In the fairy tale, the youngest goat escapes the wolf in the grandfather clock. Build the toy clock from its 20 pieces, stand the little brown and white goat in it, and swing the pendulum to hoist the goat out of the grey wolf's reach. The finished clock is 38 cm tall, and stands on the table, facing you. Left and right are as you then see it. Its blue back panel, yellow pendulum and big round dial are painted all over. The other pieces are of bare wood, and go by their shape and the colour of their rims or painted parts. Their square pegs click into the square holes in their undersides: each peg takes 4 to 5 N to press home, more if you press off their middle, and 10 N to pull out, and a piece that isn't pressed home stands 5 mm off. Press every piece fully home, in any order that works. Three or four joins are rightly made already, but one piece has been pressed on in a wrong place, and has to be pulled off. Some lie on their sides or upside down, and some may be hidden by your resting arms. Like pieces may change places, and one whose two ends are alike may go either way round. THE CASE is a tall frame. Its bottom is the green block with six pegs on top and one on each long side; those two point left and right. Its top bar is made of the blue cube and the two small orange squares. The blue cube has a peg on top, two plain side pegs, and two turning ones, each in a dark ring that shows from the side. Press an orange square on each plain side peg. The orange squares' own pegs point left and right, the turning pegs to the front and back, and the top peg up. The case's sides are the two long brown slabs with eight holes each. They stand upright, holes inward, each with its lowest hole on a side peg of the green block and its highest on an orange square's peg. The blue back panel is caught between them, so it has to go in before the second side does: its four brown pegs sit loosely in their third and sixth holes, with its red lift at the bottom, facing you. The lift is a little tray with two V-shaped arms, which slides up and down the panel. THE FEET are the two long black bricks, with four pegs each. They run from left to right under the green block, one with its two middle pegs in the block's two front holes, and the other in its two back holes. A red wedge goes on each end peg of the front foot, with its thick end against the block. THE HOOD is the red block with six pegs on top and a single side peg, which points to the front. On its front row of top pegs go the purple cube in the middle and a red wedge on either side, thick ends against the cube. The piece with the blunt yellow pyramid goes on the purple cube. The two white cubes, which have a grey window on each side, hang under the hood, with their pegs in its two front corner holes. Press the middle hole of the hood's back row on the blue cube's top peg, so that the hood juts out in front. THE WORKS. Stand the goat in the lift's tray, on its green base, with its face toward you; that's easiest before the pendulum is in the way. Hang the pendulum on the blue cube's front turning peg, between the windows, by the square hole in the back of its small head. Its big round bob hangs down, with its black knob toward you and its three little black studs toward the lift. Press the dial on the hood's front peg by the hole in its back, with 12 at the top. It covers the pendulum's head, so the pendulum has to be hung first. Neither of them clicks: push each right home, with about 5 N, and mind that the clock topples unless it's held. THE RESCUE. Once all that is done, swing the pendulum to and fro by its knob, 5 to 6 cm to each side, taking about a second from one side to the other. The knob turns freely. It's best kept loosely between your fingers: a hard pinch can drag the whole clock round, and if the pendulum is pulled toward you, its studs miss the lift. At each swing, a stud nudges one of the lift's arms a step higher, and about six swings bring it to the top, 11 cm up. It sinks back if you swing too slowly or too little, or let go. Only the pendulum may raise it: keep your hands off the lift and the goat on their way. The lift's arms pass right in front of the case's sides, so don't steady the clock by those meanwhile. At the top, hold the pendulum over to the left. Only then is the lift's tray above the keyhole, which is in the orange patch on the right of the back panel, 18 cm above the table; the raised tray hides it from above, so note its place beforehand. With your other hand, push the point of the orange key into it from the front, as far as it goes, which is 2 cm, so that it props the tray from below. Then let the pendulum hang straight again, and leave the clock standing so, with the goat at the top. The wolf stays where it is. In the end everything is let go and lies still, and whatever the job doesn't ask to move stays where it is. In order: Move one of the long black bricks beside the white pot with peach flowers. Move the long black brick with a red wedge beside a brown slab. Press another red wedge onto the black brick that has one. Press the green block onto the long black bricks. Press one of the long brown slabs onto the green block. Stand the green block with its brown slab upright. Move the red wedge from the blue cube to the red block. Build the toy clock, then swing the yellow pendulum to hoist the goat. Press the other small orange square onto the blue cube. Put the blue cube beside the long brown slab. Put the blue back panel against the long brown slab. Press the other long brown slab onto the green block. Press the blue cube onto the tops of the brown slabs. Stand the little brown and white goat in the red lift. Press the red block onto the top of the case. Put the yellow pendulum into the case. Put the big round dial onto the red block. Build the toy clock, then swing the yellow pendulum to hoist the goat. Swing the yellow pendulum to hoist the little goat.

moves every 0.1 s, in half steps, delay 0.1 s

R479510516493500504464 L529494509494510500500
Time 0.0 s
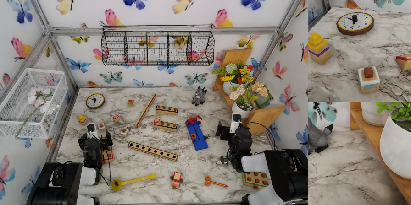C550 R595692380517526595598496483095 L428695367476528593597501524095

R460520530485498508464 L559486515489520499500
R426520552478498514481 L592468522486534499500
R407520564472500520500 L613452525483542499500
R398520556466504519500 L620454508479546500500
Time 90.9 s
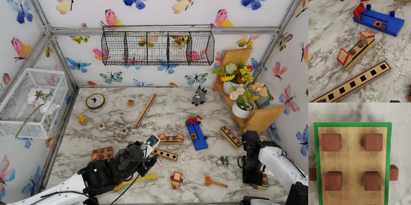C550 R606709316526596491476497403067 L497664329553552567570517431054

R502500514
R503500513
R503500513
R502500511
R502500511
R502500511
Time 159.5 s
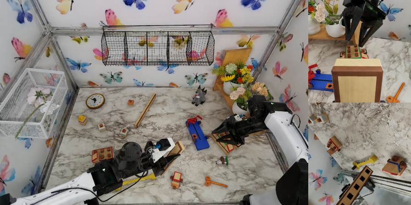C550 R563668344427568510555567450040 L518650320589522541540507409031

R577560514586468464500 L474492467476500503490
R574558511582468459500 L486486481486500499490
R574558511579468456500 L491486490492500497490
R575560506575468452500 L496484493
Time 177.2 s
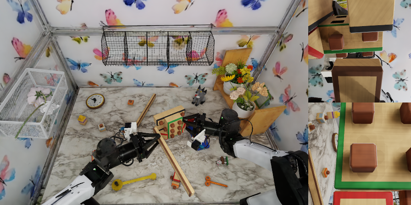C550 R527663361406506532497401511031 L504649333590499544495400508031

R501484499 L500508500
R500490500 L500508500
R501494501 L500508500
R501494501 L500506500
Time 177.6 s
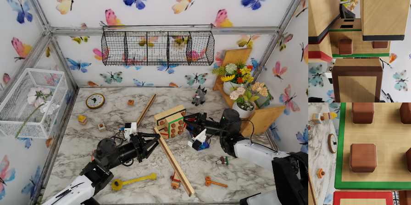C550 R527661361405505531498400508031 L504650333590499544495400508031

R500494503
R500494503
R500496503
R500494503
R500496503 L503502503
R500496503 L505506506
R500496503 L507508507499498499490
R500496503 L507506507
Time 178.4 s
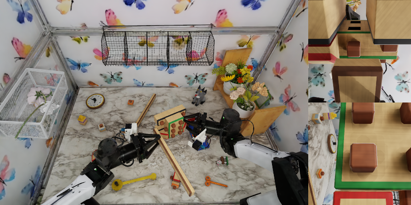C550 R527661361405504531498400508031 L504652333590501544496401510031

R500496503 L504496504
R500496503 L501490504
R500496503 L501486501
R500496503 L500486500
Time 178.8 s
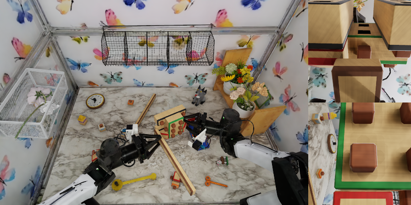C550 R527661361405504531498400508031 L505654334590502544496401512031

R500496503 L500488500
R500496503 L500490500
R500496503 L500490500
R500496503 L500490500
R500496503 L500490500
R500496503 L500490500
R500496503 L500490500
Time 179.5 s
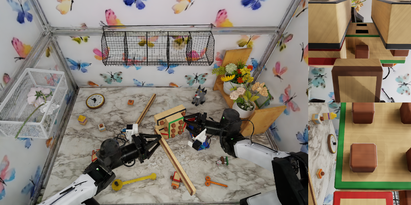C550 R527661361405504531498400508031 L505653334590501545496401511031

L500494500
hold
hold
hold
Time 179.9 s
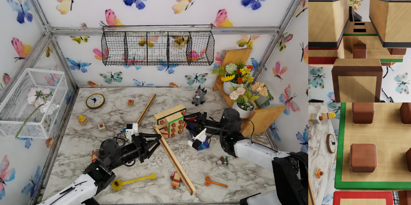C550 R527660361405504531498400508031 L505652334590500545495401510031

hold
L493502495
L487504488
L481508485
L480510483
L482514486
L484516491496500504490
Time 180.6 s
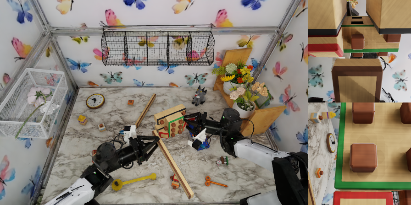C550 R527660361405504532498400508031 L503652331589498545493401508031

L488514495496500504490
L490512498496500504490
L497506508494500505490
L499498517494500505490
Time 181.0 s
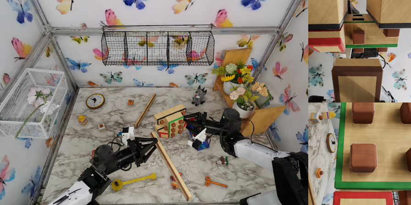C550 R527660361405504532498400508031 L501653330589498545493401508031

L501494516
L501486510
L501484504
L499484501
